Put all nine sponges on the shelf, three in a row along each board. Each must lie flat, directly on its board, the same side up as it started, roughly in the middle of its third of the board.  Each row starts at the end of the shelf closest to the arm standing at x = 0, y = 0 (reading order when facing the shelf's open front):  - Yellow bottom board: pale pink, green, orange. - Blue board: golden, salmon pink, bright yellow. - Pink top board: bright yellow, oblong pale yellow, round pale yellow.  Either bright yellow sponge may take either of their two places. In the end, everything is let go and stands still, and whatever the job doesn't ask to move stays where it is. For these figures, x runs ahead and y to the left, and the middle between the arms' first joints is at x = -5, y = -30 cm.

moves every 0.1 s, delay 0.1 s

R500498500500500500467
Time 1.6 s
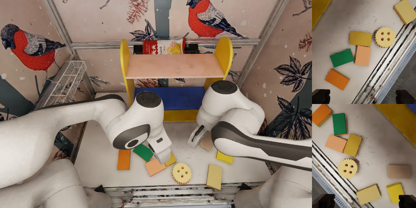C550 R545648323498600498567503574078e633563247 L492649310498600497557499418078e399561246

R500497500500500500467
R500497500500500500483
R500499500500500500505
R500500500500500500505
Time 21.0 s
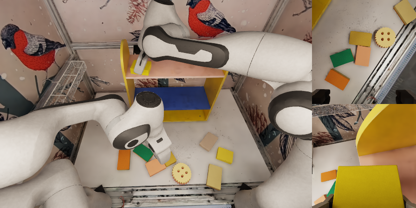C550 R479608391466594506522501598057e586571307 L492649310498600497557499418078e399561246

R498503529501511499500
R497506528500511499500
R498507528500511500500
R499507527500509500500
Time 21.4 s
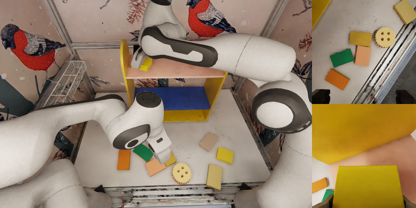C550 R479610404468594512539501592057e581577314 L492649310498600497557499418078e399561246

R498503513500504500500
R497504507500502499500
R497506507500502499500
R498510511500502500500
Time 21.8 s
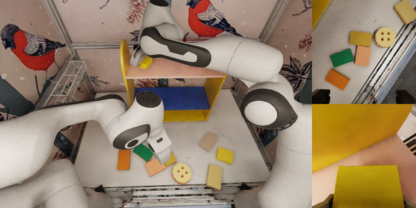C550 R479613410470594514546501589057e578582318 L492649310498600497557499418078e399561246

R498509510
R498504506501501500500
R497503502501501500521
R497506501500500500521
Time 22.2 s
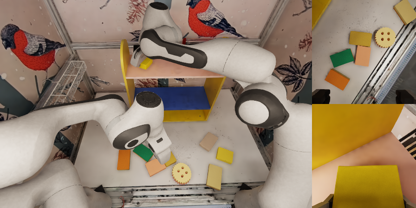C550 R479616414470594515548501588062e577584320 L492649310498600497557499418078e399561246

R498507501500500500512
R499507502
R498504501
R498502499
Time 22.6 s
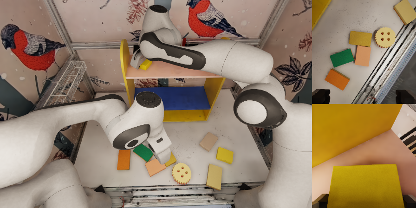C550 R478619415470594515548501588077e576585321 L492649310498600497557499418078e399561246

hold
hold
hold
hold
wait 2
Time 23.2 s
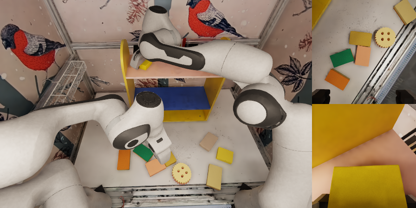C550 R478619415470594515548501588077e576585321 L492649310498600497557499418078e399561246

hold
R500496500 L507502502
R501492499 L515505503501501499500
R502486498 L527509505501503499500
R503482496 L533512506501503498500
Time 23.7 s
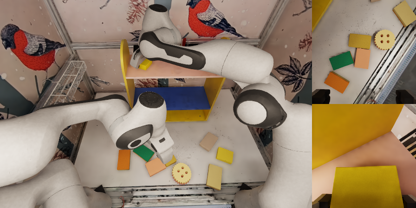C550 R478617414470594516548501588077e576585320 L495650311499600498555499417078e402559248

R503481496 L534511508501503498500
R502482490 L533511508501503498500
R501483485 L533511507501504498500
R501482481 L535512507501504497500
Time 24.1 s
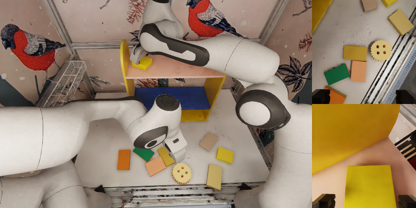C550 R479609412470594516548501588077e577583318 L509655314502600500551499414078e414555256

R502488487 L523508505501503498500
R501490485 L522508505501503498500
R500489480 L527509506501505497500
R500483472 L536514508501505497500
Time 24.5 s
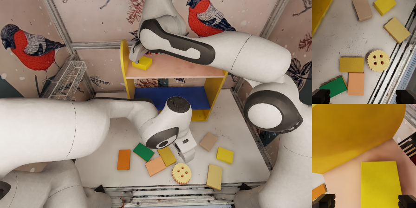C550 R480604405470594515548501588077e579578314 L520658317505600502546499411078e424554263

R501487480 L524511505500503498500
R502491483 L522508505501504497500
R500491482 L525509505502506496500
R500484473 L535516507502507495500
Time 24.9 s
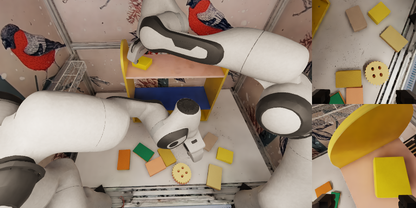C550 R480598397470594515548501588077e582573308 L530662319510599503540499408078e434555268

R500488480 L525513506501504497500
R501491483 L522509506501505496500
R500490481 L525509505501507495500
R500483472 L534517506501508494500
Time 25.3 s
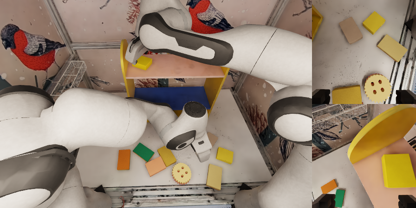C550 R480593388470594516548501588077e584569302 L541667322516599505532499405078e443557274

R501487479 L524514505501506497500
R501498494 L522510505501506495500
R500504504 L525510506501509493500
R499502502 L531518507501510492500
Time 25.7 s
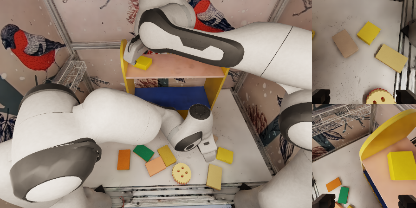C550 R480589382470594516548501588077e586566298 L552672324524597504521499402078e453560279

R499498499 L532521507501510493500
R499499499 L532516506500511492500
L525513505500510493500
L525516507499510492500
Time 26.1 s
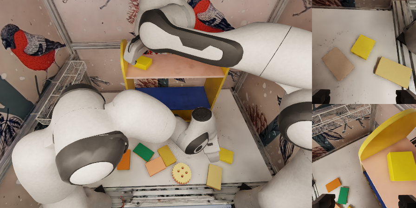C550 R480589382470594516548501588077e585566298 L565680327535594501505499400078e463567286

L528517506499512490500
L523514504499509492500
L522516505499509493500
L525516503499512491500
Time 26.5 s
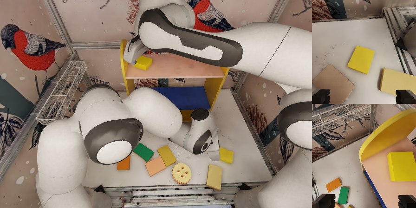C550 R480589382470594515548501588077e585566298 L574686329545589495490500400078e468575297

L523514505498509492500
L519520507498508493500
L520516501498510493500
L521517502497510492500
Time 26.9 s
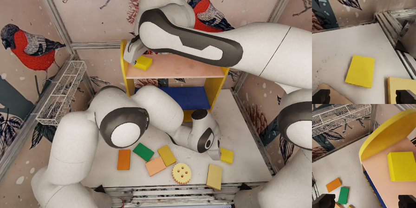C550 R480589382470594515548501588077e585566298 L583693330552584486475500403078e471584308

L510512506499505496500
L506508501499503497500
L506507497499504497500
L505514501499504497500
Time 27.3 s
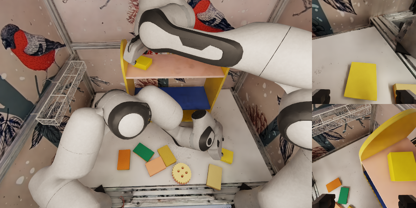C550 R480589382470594515548501588077e585566298 L587697331556580480467500405078e471592315

L503514504499503498500
L504507500499502498500
L504505499499502498500
L503507502499502498500
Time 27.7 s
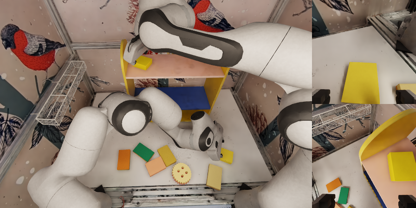C550 R480589382470594515548501588077e585566298 L589702332558578477464499407078e471597319

L503508501499503498500
L503507500499503498500
L502503500
hold
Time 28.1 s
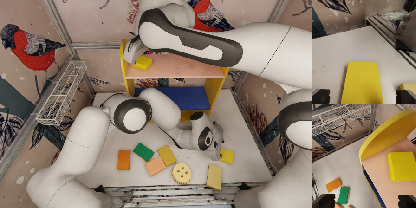C550 R480589382470594515548501588077e585566298 L589705332559577474461499408078e471600322

hold
hold
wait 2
L503506499
L505511498
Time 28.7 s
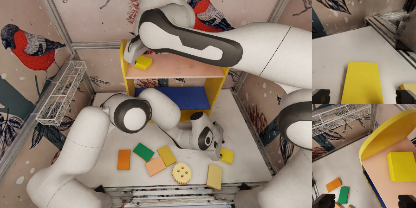C550 R480589382470594515548501588077e585566298 L590705332559576474460499408078e471602322

L509519497500499500500
L512523497
L512523496
L511522497
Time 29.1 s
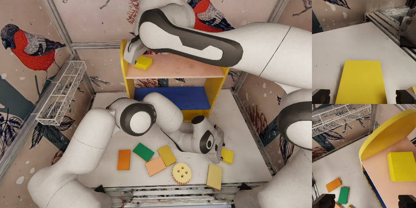C550 R480589382470594515548501588077e585566298 L593712330559576474461499408078e475607323

L509517498
L508515498
L506509499501499500495
L503504500501499500495
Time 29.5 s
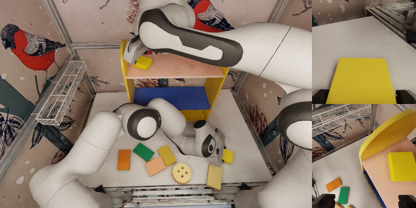C550 R480589382470594515548501588077e585566298 L596719329559576474461499408075e479614322

L501501500500500500495
L501501500500500500495
L501501500500500500495
L501502500500500500495
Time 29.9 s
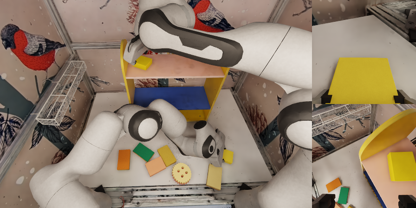C550 R480589382470594515548501588077e585566298 L596720329559577475461499408062e479614322

L501497500500500500495
L501492500500500500495
L500481499500500500495
L499475499500500501495
